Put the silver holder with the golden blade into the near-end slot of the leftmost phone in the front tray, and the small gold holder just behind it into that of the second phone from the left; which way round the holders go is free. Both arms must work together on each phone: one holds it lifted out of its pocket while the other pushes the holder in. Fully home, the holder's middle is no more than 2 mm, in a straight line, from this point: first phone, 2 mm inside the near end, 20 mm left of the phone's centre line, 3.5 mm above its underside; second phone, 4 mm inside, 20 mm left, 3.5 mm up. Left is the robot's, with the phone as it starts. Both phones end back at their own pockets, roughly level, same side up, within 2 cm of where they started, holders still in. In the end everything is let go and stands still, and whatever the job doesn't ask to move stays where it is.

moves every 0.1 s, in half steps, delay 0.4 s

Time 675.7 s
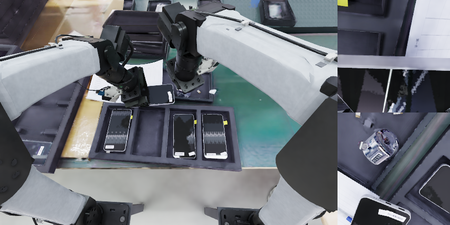C561 R507606330495597524549523416007 L477617331538590520486485598076

R503546502490498494494
R502546501490498494494
R500546500490498494494
R500540500491498495494
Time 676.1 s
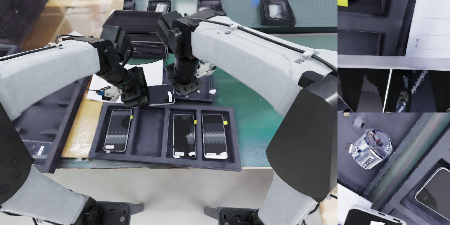C561 R507611330497598520550519416007 L477617331538590520486485598076

R502534501493498496494
R502530504495500497494
R503530502493500496494
R503530502493500496494
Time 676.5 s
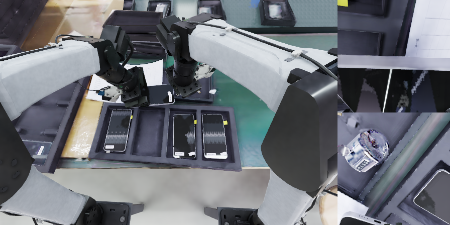C561 R507614330498598518551516415007 L477617331538590520486485598076

R501530503495498497494
R502524504
R501514503
R503508499
R500506500
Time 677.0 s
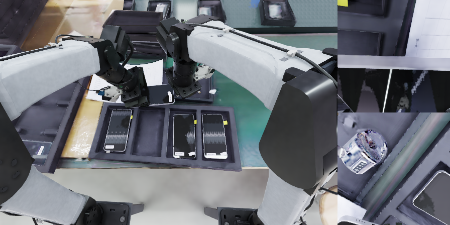C561 R507616330499599516551514415007 L477617331538590520486485598076

R501504498
R501504498
R501504498
R501502498
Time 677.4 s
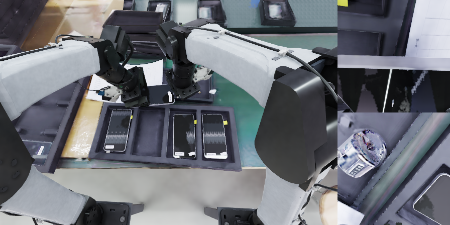C561 R507617330499599516551514415007 L477617331538590520486485598076

R499502497
hold
hold
R499504497
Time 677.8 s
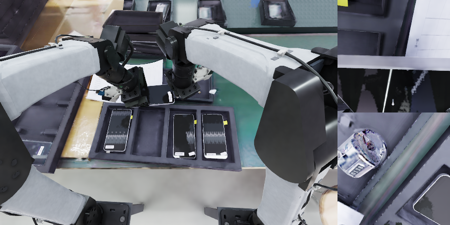C561 R507617330499599516552514416007 L477617331538590520486485598076

R499504497
R497502498498500499494
R496500500
hold
R496494502
R496490502
R496490502
